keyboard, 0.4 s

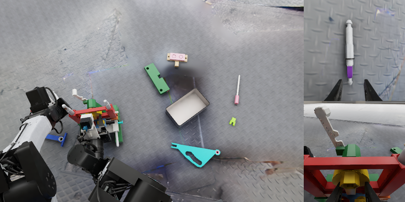R -209 736 213, -16 26 95, 99 0 17, 36. L -377 828 285, -14 87 47, 77 -20 60, 36. Camera 875, 0 93 36, 100 0 0

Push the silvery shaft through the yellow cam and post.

L> a2 f9 w5
